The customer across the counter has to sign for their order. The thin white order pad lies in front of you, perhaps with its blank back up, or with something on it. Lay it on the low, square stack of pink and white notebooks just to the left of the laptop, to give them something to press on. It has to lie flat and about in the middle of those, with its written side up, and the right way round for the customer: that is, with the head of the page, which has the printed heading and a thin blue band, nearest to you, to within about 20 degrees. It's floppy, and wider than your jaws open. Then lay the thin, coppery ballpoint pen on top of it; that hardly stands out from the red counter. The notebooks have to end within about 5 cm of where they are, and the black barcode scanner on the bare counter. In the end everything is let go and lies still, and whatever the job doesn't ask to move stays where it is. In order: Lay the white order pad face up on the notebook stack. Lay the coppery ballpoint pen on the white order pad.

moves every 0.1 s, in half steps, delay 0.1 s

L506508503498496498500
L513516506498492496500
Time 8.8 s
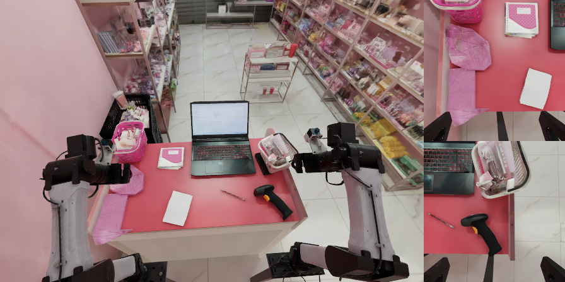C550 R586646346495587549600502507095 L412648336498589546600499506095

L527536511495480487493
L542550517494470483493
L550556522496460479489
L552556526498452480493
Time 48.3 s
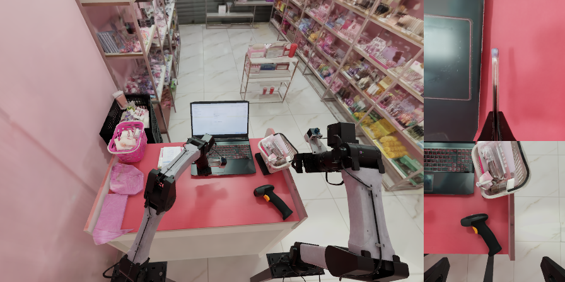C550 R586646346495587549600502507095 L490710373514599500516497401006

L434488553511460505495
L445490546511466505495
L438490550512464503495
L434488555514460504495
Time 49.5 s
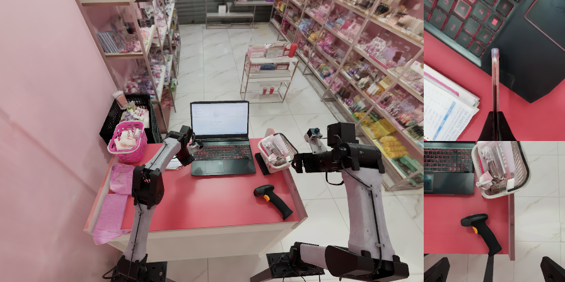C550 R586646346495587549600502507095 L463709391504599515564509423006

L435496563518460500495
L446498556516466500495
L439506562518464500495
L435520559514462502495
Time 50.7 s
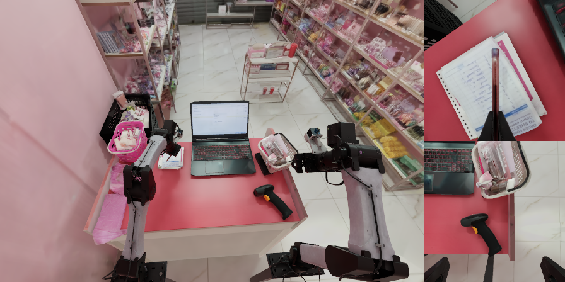C550 R586646346495587549600502507095 L443708407496594533590518460006

L482554518504488502495
L480552518504488502495
L482544518504490502495
L482544516504492502495
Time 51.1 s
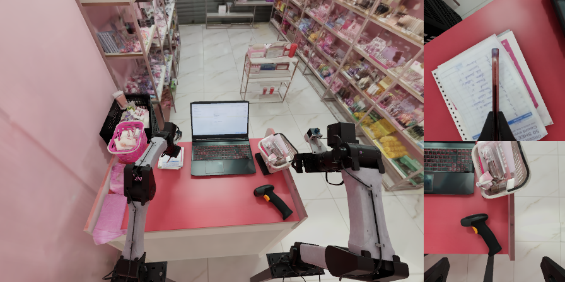C550 R586646346495587549600502507095 L442711408495594534592518464006

L483546512502494502495
L485544508500494502495
L487536511
L487532511
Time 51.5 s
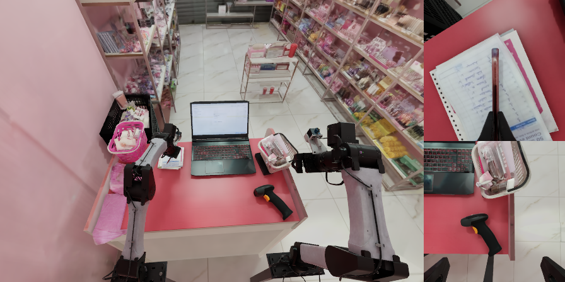C550 R586646346495587549600502507095 L441713408495594535592518466006

L487532511
L487532509
L487532509
L489530507
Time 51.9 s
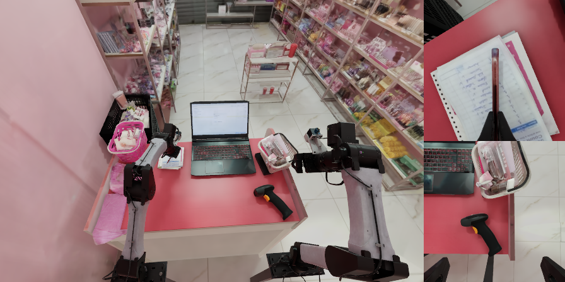C550 R586646346495587549600502507095 L441713409495593536592518466006

L492524503
L496514500
hold
L500496502
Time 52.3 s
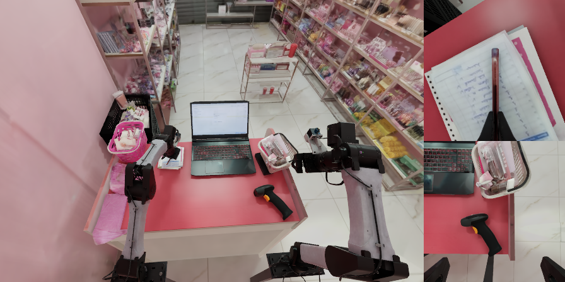C550 R586646346495587549600502507095 L440717409493594535593519467006

L502494502
L502494500
L502494500
L502494500
L502494500
L502494500
L502494500
L502496500
L502496500500500500516
L502496500500500500516
L500496500500500500513
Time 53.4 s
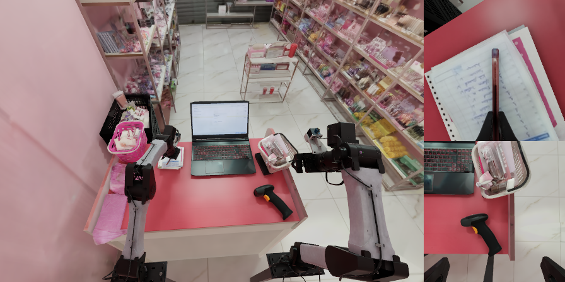C550 R586646346495587549600502507095 L440718409493594535593519468014

L502494502
L502496502
L502496502
L500496496
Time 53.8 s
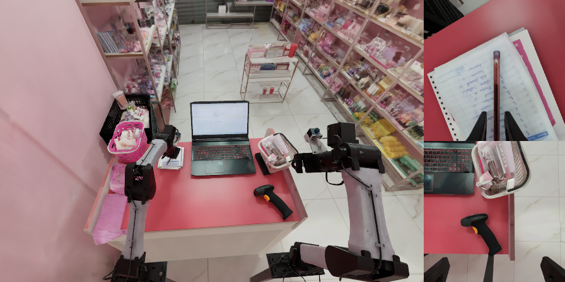C550 R586646346495587549600502507095 L440717410493593535593519468020

L501490494
L501472490
L504452486
L501426476502500500505
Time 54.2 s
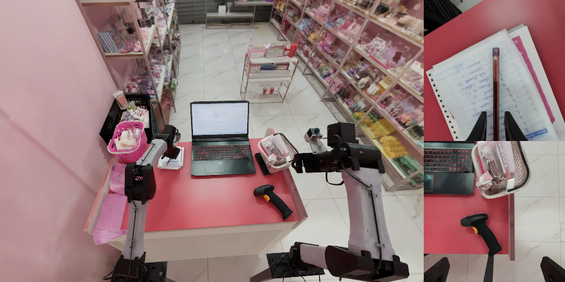C550 R586646346495587549600502507095 L439717409493594533593519468020

L498404466504500500505
L494384443506500501517
L488380422506500501515
L485392402504500500526
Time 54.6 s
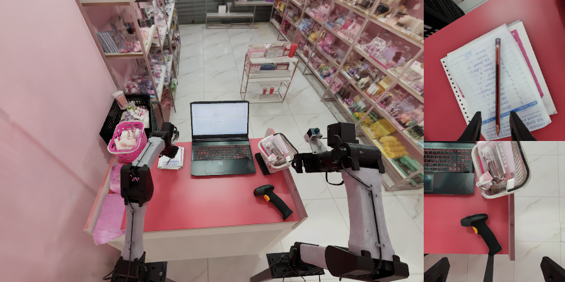C550 R586646346495587549600502507095 L439706403492594533593519468035

L481404395504500500518
L483420400502500500523
L484428408502502500514
L489446432502502500512
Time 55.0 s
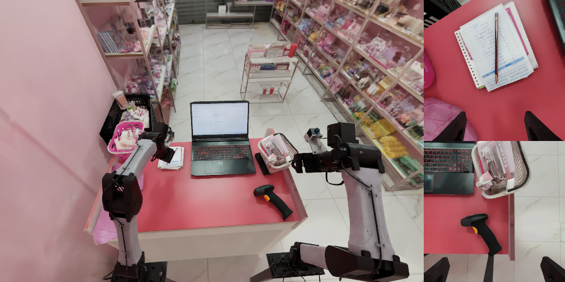C550 R586646346495587549600502507095 L437692388492594534593519468067

L490462447500502500505
L494482467
L494494477
L496496483
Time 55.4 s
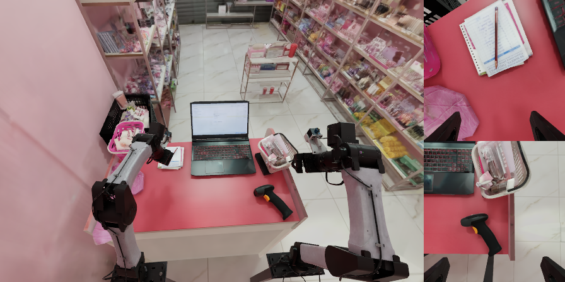C550 R586646346495587549600502507095 L436686382493593535593519468075

L496494485
L495492487
L495494487
L497490490
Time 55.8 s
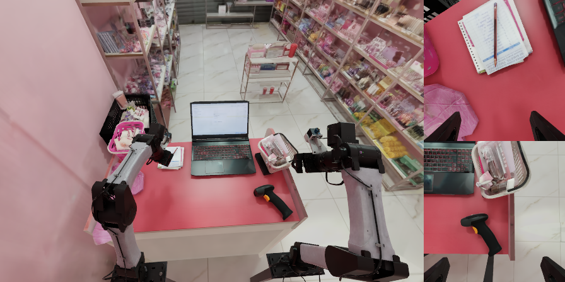C550 R586646346495587549600502507095 L436687381492594534593519468075

L497490494
L500494498
hold
L502504500
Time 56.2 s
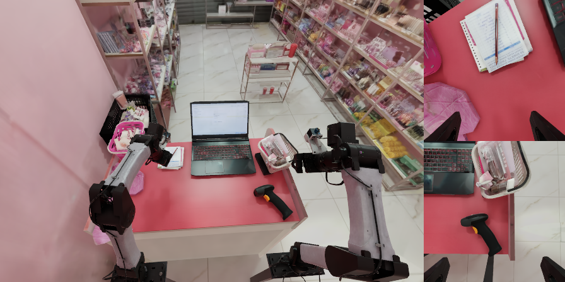C550 R586646346495587549600502507095 L435685380492593535593520468075

L502504500
hold
hold
hold
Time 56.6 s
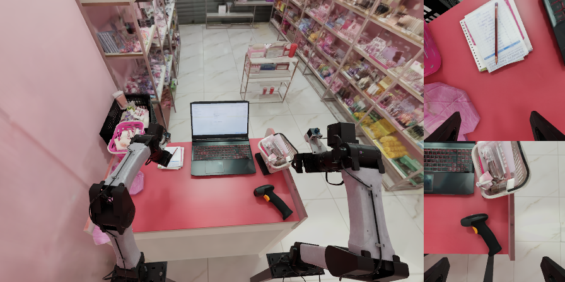C550 R586646346495587549600502507095 L435685379492593535593520468075

hold
hold
hold
hold
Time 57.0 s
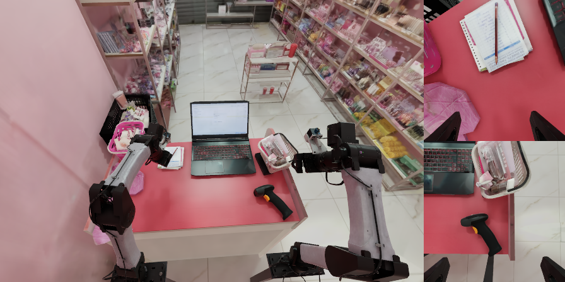C550 R586646346495587549600502507095 L435685379492593535593520468075

hold
hold
hold
hold
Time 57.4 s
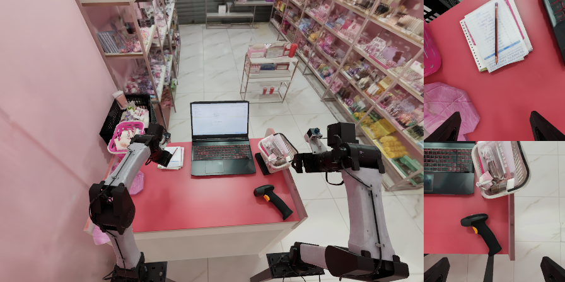C550 R586646346495587549600502507095 L435685379492593535593520468075

done
